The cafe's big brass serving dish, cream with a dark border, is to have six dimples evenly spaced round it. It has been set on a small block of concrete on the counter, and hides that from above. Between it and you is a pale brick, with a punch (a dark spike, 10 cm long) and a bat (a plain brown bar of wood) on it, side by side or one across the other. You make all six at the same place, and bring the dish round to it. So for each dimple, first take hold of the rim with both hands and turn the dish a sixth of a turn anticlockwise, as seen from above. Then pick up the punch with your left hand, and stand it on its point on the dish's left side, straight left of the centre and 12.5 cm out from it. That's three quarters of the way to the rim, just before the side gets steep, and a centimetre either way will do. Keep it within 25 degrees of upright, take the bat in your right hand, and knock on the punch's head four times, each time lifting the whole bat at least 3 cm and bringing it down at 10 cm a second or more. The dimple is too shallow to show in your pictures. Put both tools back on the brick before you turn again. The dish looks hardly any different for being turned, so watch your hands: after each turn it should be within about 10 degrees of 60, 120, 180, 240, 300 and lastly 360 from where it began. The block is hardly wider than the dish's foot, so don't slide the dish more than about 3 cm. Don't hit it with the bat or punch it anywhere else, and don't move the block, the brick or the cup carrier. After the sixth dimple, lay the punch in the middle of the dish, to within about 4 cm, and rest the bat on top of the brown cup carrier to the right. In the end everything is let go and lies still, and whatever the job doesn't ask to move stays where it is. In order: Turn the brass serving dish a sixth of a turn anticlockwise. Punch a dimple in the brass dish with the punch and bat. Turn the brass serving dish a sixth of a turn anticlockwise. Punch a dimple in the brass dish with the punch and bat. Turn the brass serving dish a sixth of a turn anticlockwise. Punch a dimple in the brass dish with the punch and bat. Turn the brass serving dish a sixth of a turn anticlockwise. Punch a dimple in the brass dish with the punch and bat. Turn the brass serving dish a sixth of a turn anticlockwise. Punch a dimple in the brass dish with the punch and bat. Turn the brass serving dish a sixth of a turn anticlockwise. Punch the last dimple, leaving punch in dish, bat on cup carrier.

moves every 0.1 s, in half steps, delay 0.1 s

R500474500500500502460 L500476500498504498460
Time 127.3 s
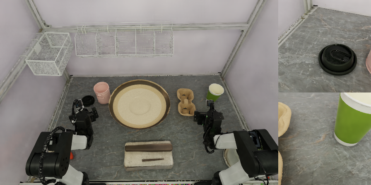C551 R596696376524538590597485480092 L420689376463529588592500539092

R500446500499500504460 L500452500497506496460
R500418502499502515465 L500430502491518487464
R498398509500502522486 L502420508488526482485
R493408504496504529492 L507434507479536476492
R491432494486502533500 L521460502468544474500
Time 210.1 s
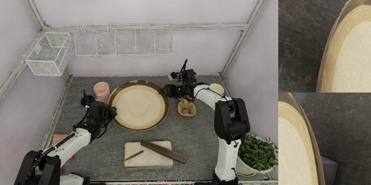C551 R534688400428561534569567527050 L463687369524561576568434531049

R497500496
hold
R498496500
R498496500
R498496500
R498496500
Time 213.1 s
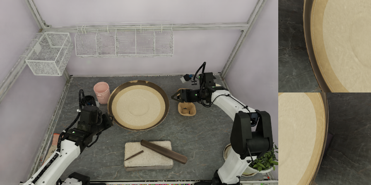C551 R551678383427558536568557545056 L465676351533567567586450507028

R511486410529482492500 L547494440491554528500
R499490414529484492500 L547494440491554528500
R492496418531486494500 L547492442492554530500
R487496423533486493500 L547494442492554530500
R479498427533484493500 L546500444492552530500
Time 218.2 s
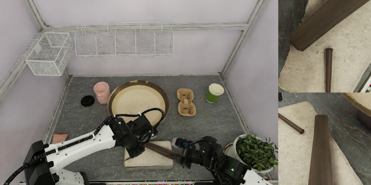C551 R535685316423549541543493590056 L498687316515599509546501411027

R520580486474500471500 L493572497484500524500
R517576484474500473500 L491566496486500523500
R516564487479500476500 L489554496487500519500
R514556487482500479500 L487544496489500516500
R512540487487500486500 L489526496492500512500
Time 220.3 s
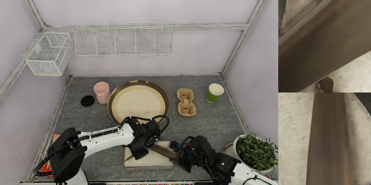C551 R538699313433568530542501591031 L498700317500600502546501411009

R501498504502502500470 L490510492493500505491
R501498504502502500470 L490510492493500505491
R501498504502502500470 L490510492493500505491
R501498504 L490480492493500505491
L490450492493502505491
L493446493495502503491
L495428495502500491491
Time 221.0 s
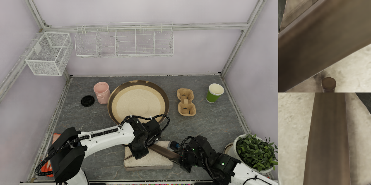C551 R538699313433568530542501591031 L499696317499600501546501411009

L488420492507498484491
L485402499513496473491
L486392511518496466491
R500470502 L484400530521496463491
R498444502 L480412545522496465491
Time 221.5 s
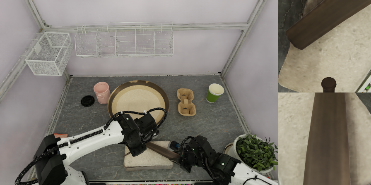C551 R538699313433568530543501590031 L497684318511599508547502412009

R498418502 L478424555522498465491
R494398501 L480432563523500463491
R487388498500498508490 L481438567525502460491
R489390494500498508490 L481444569526504458491
R487396495497502507490 L486444570526504458491
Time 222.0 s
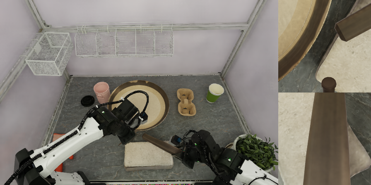C551 R540684315437570535546498589031 L490673331531593522555502416009

R485400495497506507490 L490440571530506457491
R475406507495510507490 L494436573532508457491
R469410518496512509490 L496432572534508454491
R458418535496514509490 L496428572536508454491
R448424545498514511490 L496424574538508454491
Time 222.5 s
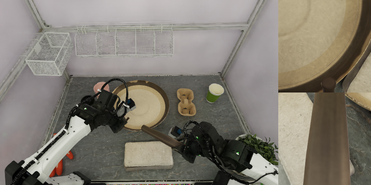C551 R538671317440571537551497586031 L484668344546582533559500419009

R439430551500514512490 L495424575540508453491
R435434554503512514490 L495422576540508453491
R430430559505512517490 L493428577542510455491
R425422564506512521490 L494432581542510455491
R420418567509514523490 L492444583542510457491
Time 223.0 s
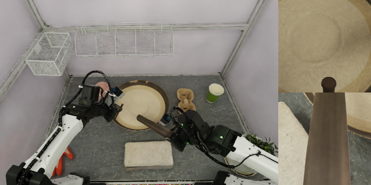C551 R530667327448576540559497581031 L478661358561564547563498422009

R419418565509514523490 L490450584540508457491
R419420565509512523490 L488452584542508457491
R421420565508512521490 L486450584544506456491
R422422567508512521490 L486460580546506456491
R421424565508514521490 L485466576547506458491
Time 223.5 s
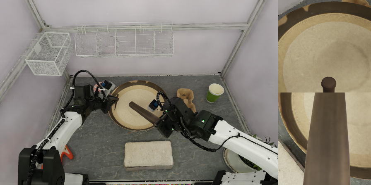C551 R518659340452575546566497575031 L472664376572540557565493424009

R426430560508510519490 L492480553541506469491
R433436550505508517490 L500482531537508480491
R442442538505504517490 L505476513533508489491
R459452520503502516490 L504476507529508494491
R473462507503500514490 L503484504525506495491
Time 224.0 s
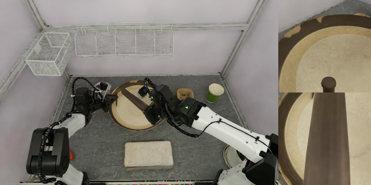C551 R508653350453572551570496571031 L471670383575526560564492424009

R480466500502498512490 L502490502522506496491
R480466500503498514490 L500490500518506498491
R480466500503498514490 L500490502516504499491
R478464500503498514490 L500496500514504499491
R480468500503498514490 L498500498512504498491
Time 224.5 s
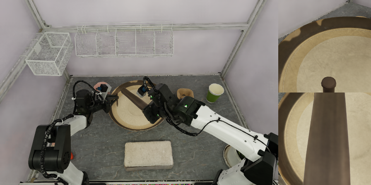C551 R508653350453572551571497570031 L472672383576522561563495423009

R484478499502498510490 L498504498508504498491
R487490498501498506490 L498510498
R492492500 L495510497
R492494502 L495510497
R495494503 L493510497
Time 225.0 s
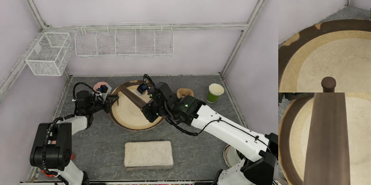C551 R506650350450570551571499571031 L472672383578519560562498421009

R496494503 L493510497
R498496502 L493510497
L493510497
L493510497
L493510497
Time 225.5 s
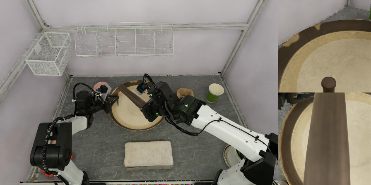C551 R506649350449569552571499571031 L472672383578518560561498421009

L496510499
L496510499
L498510500
L498510500
L498510500
L498510500
L498508500
L498508500
L498508498
L498508498
R485506515 L498500498
R469512529 L496492499
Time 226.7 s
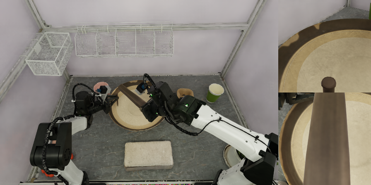C551 R505649351449569552571499571031 L472672383578518560561499421009

R455516542 L493492497
R452520544 L493492497
R452516546 L495490497
R455510548 L500488498
R455506548 L502486498
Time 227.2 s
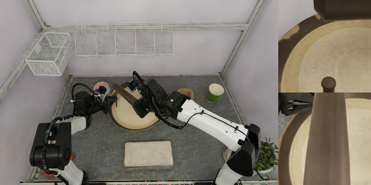C551 R495654359450570551571499571031 L470674383577521560562496422009

R455506548 L504486497
R472514532 L504486497
R489522518 L504486497
R504548507 L504486497
R507574505 L504486497
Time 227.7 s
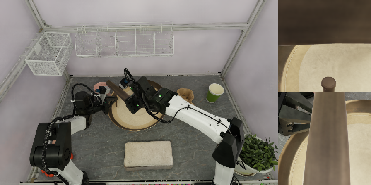C551 R488656364449569551570500571031 L470674383577521560562496422009

R511596502 L504488497
R511568502 L504488497
R507496503503500505490 L504486499
R514456497 L504480501508502500491
R517424495 L504480501508502500491
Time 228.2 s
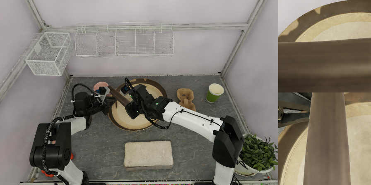C551 R487667365449569551570500571031 L470674382577521560563496422009

R516402497 L504482501506502499491
R518446496 L505490503
R523508491495500493490 L503498504
R526582489489500486490 L501502506
R526610489489500486490 L499502506
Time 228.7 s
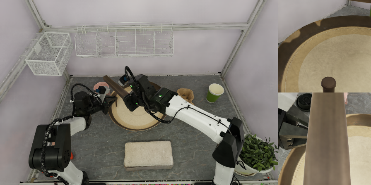C551 R486656365447566553570500571031 L470672382578519560562498421009

R521606494495500493490 L499502506
R512564500 L499504504
R514508497
R519470494497500495490
R521466492495500493490 L500496502
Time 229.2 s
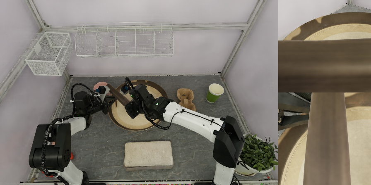C551 R487667365447567552570500571031 L470672383577520561562496422009

R519440492497500495490
R519434492497500495490
R521456492495500493490 L498506500
R521500494494500491490 L498506500
R521554492491500487490 L498506500
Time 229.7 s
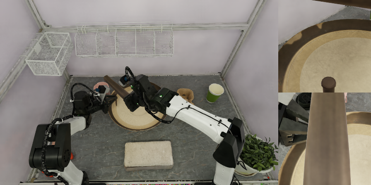C551 R486651366445563554570501571031 L470671383577519560562498421009

R522596489489500486490 L500506500
R519614492492500489490 L500506500
R514606497497500495490 L500506500
R509564502 L500506498
R512508500
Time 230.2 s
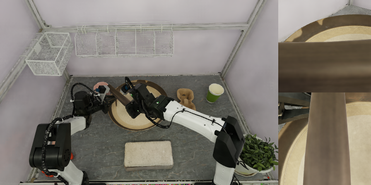C551 R487668365447567552570500571031 L470673383577520561563496422009

R519468494 L501494496
R521462492495500493490 L503494495
R519436492497500495490 L503494495
R519428492497500495490 L501498496
R521450492495500493490
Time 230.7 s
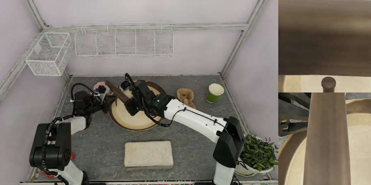C551 R486659366446566553570500571031 L470672383577519561562497422009

R521500492494500491490
R521560492491500487490
R522604489489500486490
R519616492492500489490 L500504498
R514600497 L500504498
